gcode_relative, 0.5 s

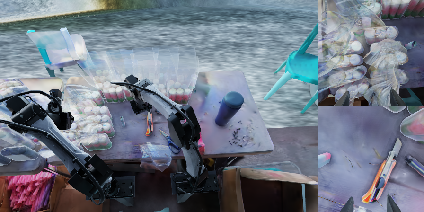R 352 47 120, 17 6 -98, 37 -93 0, 40. L 233 348 281, 54 -5 -84, -9 -100 0, 50. Camera -150 -14 953, 53 -3 -85, -6 -100 0

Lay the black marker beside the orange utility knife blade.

T1 G91 G1 X29.0 Y-121.1 Z-3.3 A1.3 B-0.6 C29.2 S44.5
T2 G91 G1 X0.0 Y0.0 Z0.0 A0.0 B0.0 C0.0 S50.4
